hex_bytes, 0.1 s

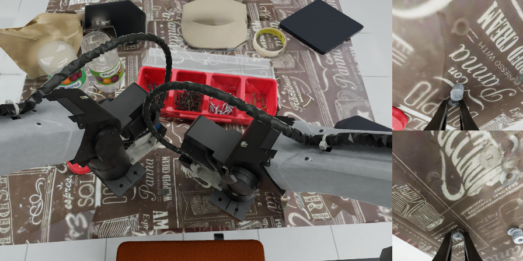R 84 546 114, 1 100 0, 53 0 85, 16. L -133 546 148, -2 100 -2, 73 0 -68, 17. Camera 559, 2 90 43, 100 -2 0

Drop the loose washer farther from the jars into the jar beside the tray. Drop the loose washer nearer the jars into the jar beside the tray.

8138017E5803824801F048148037E5800815800EFB
